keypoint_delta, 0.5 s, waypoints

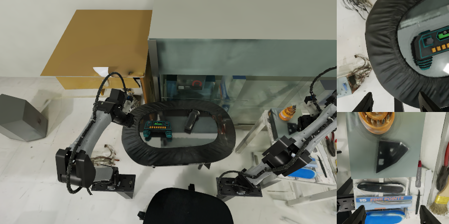R 572 700 357, 16 97 17, 99 -16 -4, 66. L -225 824 472, 11 94 32, 94 1 -33, 59. Camera 977, -1 84 54, 100 2 0

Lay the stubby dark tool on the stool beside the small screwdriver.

R319565586471486534477514497 L500500500504500498496500501
